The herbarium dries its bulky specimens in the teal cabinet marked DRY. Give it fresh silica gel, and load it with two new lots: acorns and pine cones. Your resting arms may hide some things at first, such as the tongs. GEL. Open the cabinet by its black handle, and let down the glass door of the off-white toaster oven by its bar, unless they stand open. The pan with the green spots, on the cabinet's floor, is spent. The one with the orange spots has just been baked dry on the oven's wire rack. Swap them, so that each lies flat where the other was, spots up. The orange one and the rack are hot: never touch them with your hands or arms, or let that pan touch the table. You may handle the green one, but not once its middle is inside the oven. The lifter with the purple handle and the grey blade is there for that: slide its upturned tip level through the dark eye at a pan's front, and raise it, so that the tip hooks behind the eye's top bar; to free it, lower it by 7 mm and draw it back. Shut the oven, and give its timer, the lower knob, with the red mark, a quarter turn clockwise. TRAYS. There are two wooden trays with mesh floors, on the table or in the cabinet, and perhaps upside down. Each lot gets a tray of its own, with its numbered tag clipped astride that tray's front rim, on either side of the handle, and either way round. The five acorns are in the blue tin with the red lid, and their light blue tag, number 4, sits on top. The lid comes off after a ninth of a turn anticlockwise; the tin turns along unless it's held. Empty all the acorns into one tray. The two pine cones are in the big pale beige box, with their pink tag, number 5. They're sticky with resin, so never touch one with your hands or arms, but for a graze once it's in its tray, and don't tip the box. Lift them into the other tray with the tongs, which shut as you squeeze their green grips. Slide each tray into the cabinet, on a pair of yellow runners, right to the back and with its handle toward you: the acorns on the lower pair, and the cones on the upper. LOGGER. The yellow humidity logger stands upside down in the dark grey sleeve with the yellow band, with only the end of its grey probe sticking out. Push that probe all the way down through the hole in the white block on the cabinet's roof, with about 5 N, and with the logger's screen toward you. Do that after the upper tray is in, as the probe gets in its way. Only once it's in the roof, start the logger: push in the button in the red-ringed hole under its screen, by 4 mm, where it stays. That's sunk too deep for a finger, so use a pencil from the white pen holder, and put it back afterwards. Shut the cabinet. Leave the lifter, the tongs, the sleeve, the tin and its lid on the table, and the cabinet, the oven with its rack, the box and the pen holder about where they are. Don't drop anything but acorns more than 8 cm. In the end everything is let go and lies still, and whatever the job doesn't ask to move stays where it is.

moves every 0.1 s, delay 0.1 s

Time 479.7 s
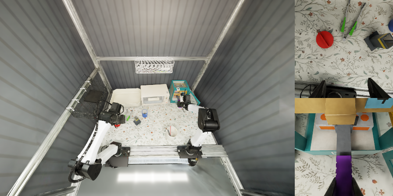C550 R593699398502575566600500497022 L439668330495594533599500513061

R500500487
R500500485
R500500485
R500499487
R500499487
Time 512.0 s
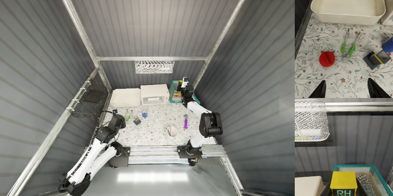C550 R582637416500500600600503500030 L439666331489571570599502514061

R500513502
R501513502
R501513502
R501513502
R501513502
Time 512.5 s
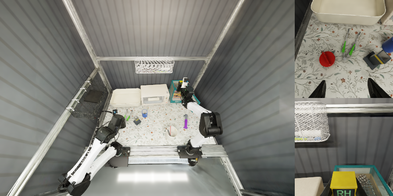C550 R582637416500498600600503500030 L439666331489571570599502514061

R500513502497500499490
R500512503497500499490
R500512503497500499490
R500512503497500499490
R501512503497500499490
R501512503496500499490
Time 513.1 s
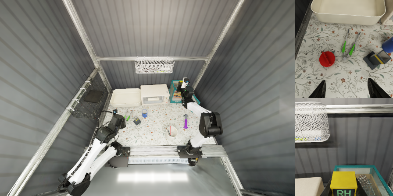C550 R582637416500497600600503500030 L439666331489571570599502514061

R500512503496500499490
R500512503496500499490
R500512503496500499490
R499507503497500499490
R498502502497500499490
R498502502497500499490
R498502502497500499490
R498507502497500499490
R498512502496500499490
R499516502496500499490
R499520502496500499490
R499525502496500500490
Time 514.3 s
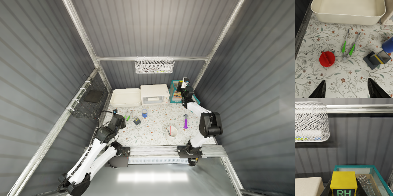C550 R582637416500497600600502500030 L439666331489571570599502514061

R499529503495500500490
R499534503494500500490
R499539504493500499490
R499544504492500499490
R499550505490500499490
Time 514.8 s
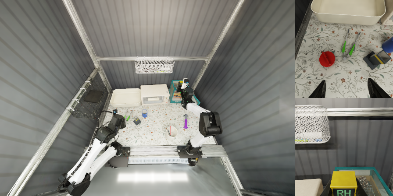C550 R582637415500492600600503500030 L439666331489571570599502514061

R499549505488500499490
R499552505487500499490
R500545503488500499490
R500517498497500500490
R500506497
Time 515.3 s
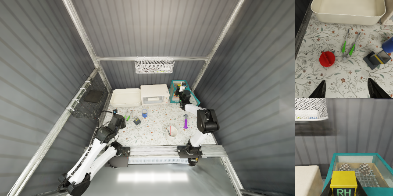C550 R582651417500501600600501500030 L439666331489571570599502514061

R500509497
R500512498
R500515498
R500516498497500500490
R500516498496500500490
